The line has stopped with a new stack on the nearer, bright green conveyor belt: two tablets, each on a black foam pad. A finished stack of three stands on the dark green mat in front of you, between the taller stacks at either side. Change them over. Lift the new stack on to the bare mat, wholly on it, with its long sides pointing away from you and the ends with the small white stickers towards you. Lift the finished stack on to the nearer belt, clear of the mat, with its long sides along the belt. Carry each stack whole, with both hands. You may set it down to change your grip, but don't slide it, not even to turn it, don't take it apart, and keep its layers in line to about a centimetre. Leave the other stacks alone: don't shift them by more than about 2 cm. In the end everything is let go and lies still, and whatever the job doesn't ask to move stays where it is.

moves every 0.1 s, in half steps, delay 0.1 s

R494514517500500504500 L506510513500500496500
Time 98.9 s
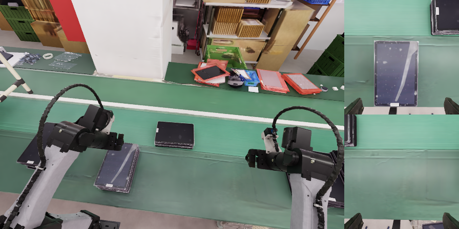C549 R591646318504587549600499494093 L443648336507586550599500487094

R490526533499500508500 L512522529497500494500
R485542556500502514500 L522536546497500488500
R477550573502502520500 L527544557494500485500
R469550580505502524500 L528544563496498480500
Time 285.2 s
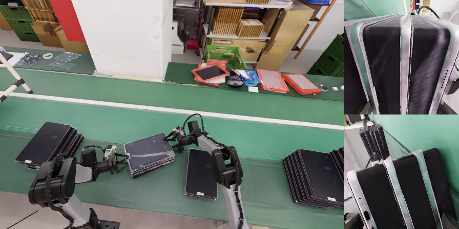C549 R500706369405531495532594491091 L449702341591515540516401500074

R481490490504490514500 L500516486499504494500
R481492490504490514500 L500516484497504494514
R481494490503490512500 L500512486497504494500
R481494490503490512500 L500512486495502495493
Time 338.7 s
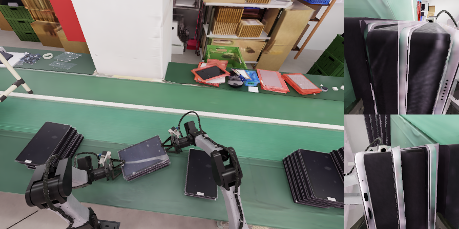C549 R497703361406530486528595514075 L443708337587520546521402503092

R503522492493502493500
R501518492493502493500
R501516492493502493500
R499512494493502495500
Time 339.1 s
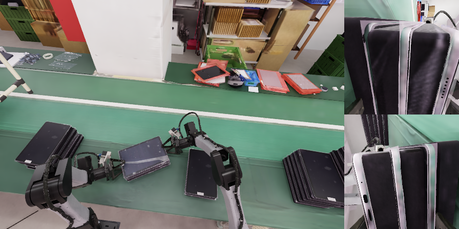C549 R497705361406531486529595513076 L443708337587520546521402503092

R500510496495502495500
R500508496
R498506498
R496502498
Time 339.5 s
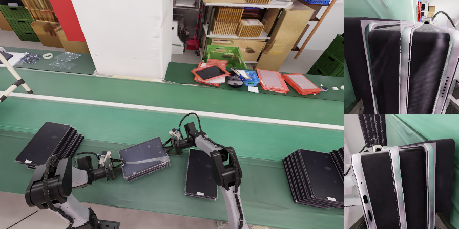C549 R498707360407533486532594511075 L443708337587520546521402503092

R494494497
R494494497
R496494497
R503498506504500502505 L500500498
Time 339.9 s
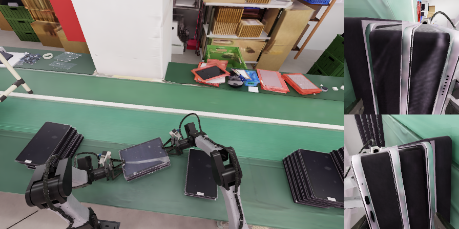C549 R498707360407534486533594509073 L443708337587520546521402503092

R507500511506502499500 L502500498500498498500
R510500513508502499500 L502500498
R510504513508502499506 L503502496500496500500
R510508513506502497506 L506502497
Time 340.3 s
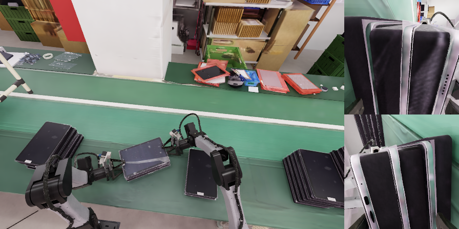C549 R498707360407534486533594508080 L443708336586519546520402503092

R510508513508502497509 L506504499
R510508515508502499507 L504502502
R508504515510502501500 L502504504
R508502515510502501500 L504506500
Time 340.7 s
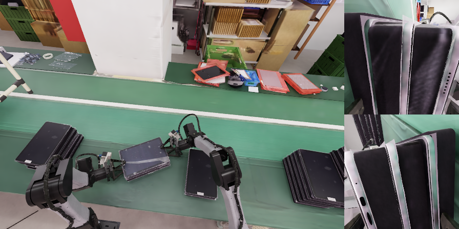C549 R497707359407534485534594507089 L444708336586519547520402503092

R506500513508502503500 L506506499
R503498512508500503500 L506504499
R503498510509500505500 L504500500
R501498508509500505500 L504498500
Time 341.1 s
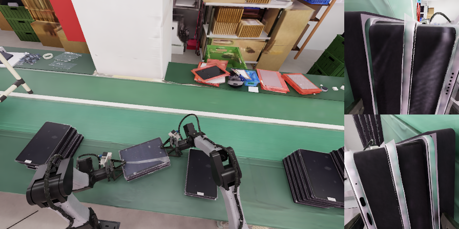C549 R497707359407534485534594506090 L444708336586519547520402503092

R501498508509500505500 L504498500
R501498508509500505500 L504498500
R501498508511498505500 L504498500
R501498508511498505500 L504498500
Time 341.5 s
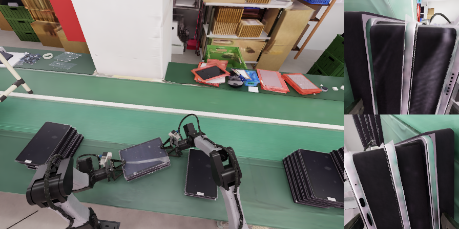C549 R497707359407534485534594505090 L444708336586519547520402504092

R501498508511498505500 L504498500
R501498508511498505500 L504498500
R501498508511498505500
R501498508511498505500
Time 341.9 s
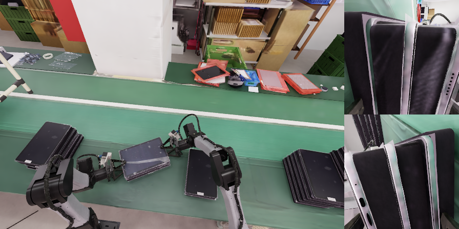C549 R497707359407534485534594506090 L444708336586520548520402504092

R501498508511498505500
R501498506511498505500
R501498506509498505500
R503500506509498505495
R503500506509498505495
R503500506509498505494
R503498506507498507494
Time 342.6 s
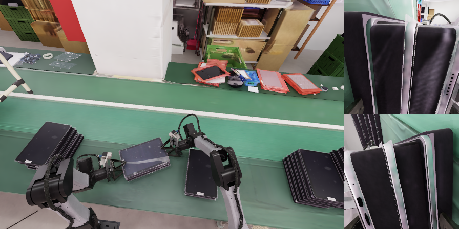C549 R497708359408535485534594507084 L444708336586520548520402504092

R503498506507498507494
R503496506507498507494
R503494506507498507495
R503494506505498507495
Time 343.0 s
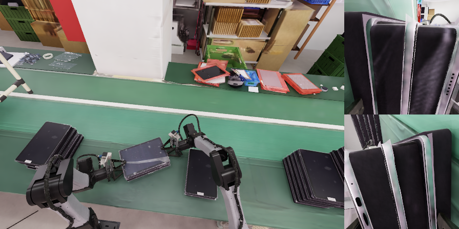C549 R497708359408535485534594508081 L444708336586520548520402504092

R503494506505498507507
R503494506505498507500
R503494506505498507500
R503494506505498505500
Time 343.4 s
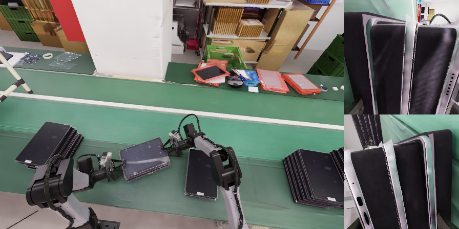C549 R497708359407535485534594508079 L444708336586520548520402504092

R501494506503500506500
R501494506503500506500
R500494504503500506507
R500494504
